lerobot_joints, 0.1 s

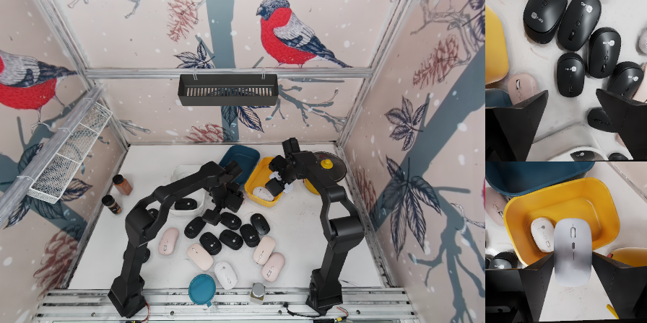R joints -45 104 82 -47 -4 -30, 411 -222 114, 34 13 -93, 63 -77 12, 52. L joints 9 123 101 -67 7 77, 299 13 69, -7 -11 -99, -88 48 0, 75. Camera -135 -55 878, 65 0 -76, -1 -100 0
{"right_j1.pos": -44.7, "right_j2.pos": 104.4, "right_j3.pos": 82.0, "right_j4.pos": -46.8, "right_j5.pos": -4.1, "right_j6.pos": -29.8, "right_grip.pos": 60, "left_j1.pos": 9.1, "left_j2.pos": 122.9, "left_j3.pos": 101.1, "left_j4.pos": -66.8, "left_j5.pos": 7.3, "left_j6.pos": 76.8, "left_grip.pos": 88}

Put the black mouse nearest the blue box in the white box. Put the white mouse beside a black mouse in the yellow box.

{"right_j1.pos": -46.1, "right_j2.pos": 116.4, "right_j3.pos": 96.6, "right_j4.pos": -47.1, "right_j5.pos": -6.2, "right_j6.pos": -42.4, "right_grip.pos": 49, "left_j1.pos": 9.1, "left_j2.pos": 122.9, "left_j3.pos": 101.1, "left_j4.pos": -66.8, "left_j5.pos": 7.3, "left_j6.pos": 76.8, "left_grip.pos": 87}
